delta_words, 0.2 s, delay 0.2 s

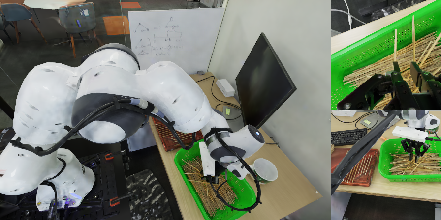R 221 739 275, -29 96 -4, 2 5 100, 24. Camera 875, 4 74 67, 100 -6 0

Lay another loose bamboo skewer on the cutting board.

R right 12 down 21 near 9 tipaway 3 tipleft 1 open 1
